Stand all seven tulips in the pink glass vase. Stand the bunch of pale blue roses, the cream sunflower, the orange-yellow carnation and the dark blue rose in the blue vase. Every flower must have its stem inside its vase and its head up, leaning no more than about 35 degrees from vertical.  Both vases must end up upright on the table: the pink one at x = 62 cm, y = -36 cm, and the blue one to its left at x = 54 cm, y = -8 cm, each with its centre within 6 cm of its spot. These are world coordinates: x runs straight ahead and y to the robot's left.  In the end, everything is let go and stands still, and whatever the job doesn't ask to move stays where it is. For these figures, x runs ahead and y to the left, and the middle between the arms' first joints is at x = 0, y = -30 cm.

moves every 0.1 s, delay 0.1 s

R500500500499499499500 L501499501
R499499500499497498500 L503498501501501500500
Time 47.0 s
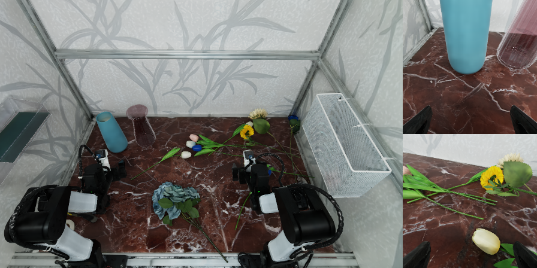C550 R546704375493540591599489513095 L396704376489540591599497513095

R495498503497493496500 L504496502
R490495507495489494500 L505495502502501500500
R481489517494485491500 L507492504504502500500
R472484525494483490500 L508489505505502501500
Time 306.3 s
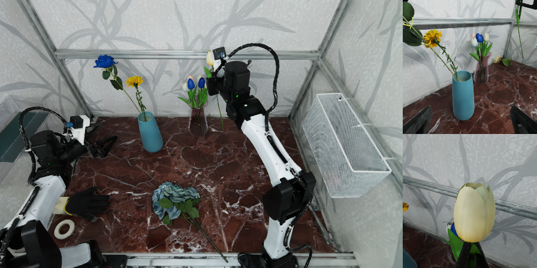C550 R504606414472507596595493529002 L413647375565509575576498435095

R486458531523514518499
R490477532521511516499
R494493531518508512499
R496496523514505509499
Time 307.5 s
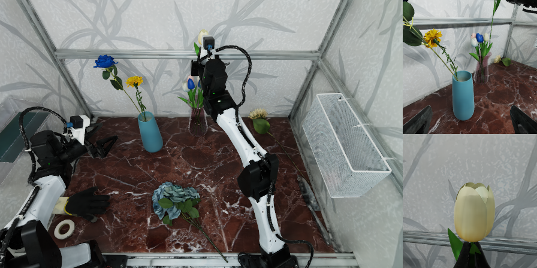C550 R496598430485474595598505517003 L413647375565509575576498435095

R499498508508501504499
R499498505507501504499
R499497503506501503499
R500497503506501503499
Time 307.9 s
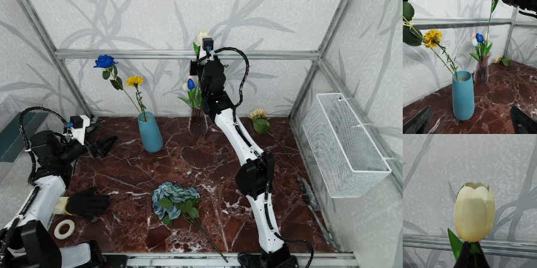C550 R495598431485471594598506517003 L413647375565509575576498435095

R500499504505501503499
R500501504505501502499
R499503504503501502499
R500502503
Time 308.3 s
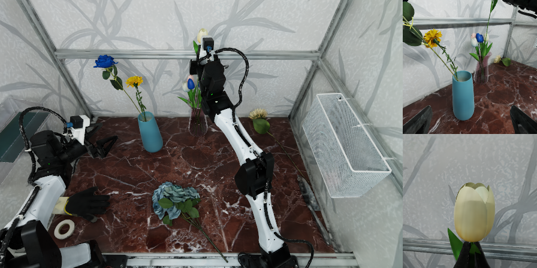C550 R495597432486467594598507517003 L413647375565509575576498435095

hold
hold
R501497499
R500497499
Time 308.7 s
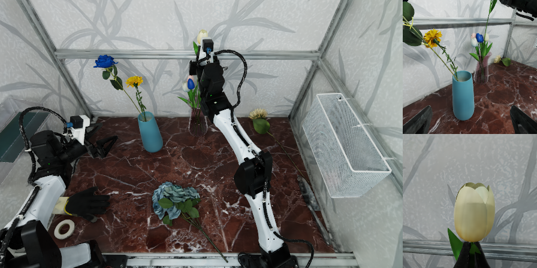C550 R495598433487466593598508516003 L413647375565509575576498435095

R500498499
hold
hold
R499502500
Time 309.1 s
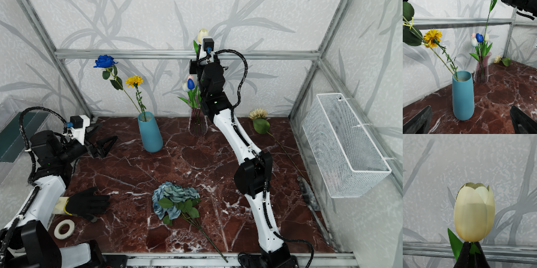C550 R496597432487466593598508516003 L413647375565509575576498435095

R499502500
R500502501
R501504498500500499509
R501505495
R499514499497500497500
R500510499496500498500
R501502500497500499500
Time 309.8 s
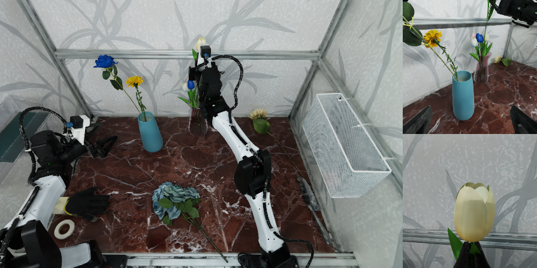C550 R494608436486473595599506516003 L413647375565509575576498435095

R499510506495500498500
R499512507495500498500
R497524511493500498500
R495540515491500498500
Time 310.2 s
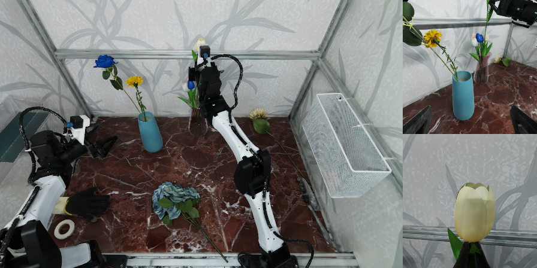C550 R494609436486476596599505516003 L413647375565509575576498435095

R494542516491500498500
R495548512491500498500
R497553509491500499500
R499547505492500499500
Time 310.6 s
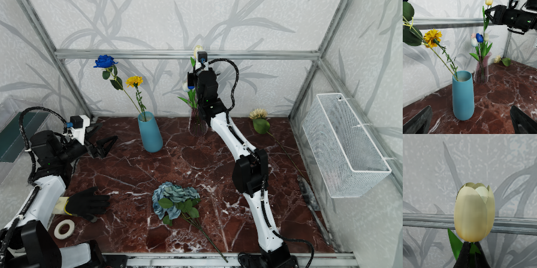C550 R492625441485486598599503516003 L413647375565509575576498435095

R502533495497500502500
R505518487502500504500
R506506483504500505500
R507495484506500507500
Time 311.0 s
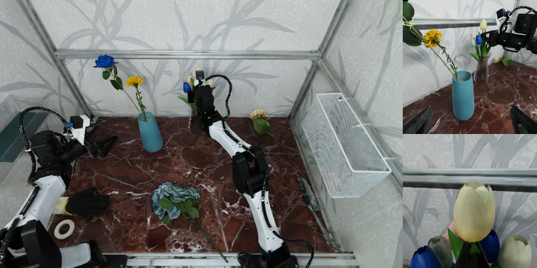C550 R491649441485500599599501515003 L413647375565509575576498435095

R506484485508501508500
R506478486509501508500
R505481488508501507500
R503484490507500506500
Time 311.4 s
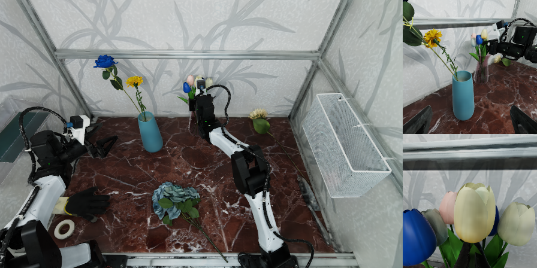C550 R493655440486499599599503514003 L413647375565509575576498435095

R502485490506500506500
R501486491505500505500
R501487492505500505500
R501487494504499504500
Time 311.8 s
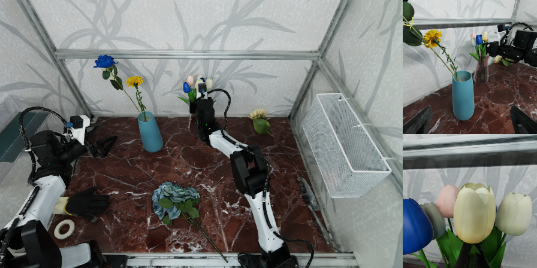C550 R493657439487497599599505513003 L413647375565509575576498435095

R502489497504499503500
R502491499503499503500
R503493501503499503500
R502494501503499503500
R500494500503499503500
R500494500503499503500
R500494500503499503500
R500494500503499503500
R500494500503499503500
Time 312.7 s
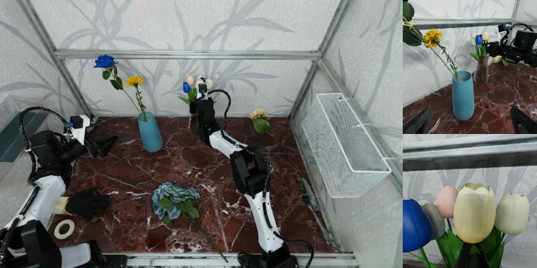C550 R493657439487496599599506513003 L413647375565509575576498435095

R500494500503499503500
R500496500502499502500
R500498501
hold
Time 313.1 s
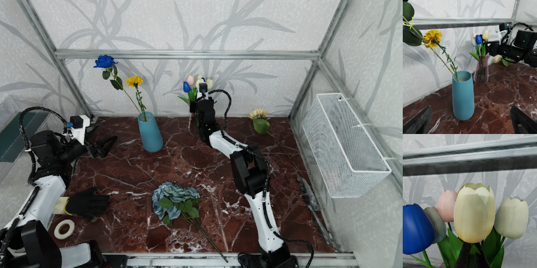C550 R493655439487493599599508514003 L413647375565509575576498435095

hold
hold
hold
hold
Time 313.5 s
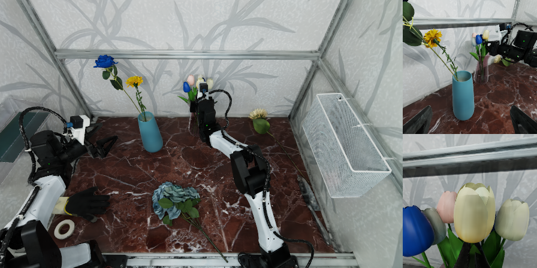C550 R493655439486493599599508514003 L413647375565509575576498435095

R499501500500500500522
R499501500500500500522
R500500500500500500513
hold
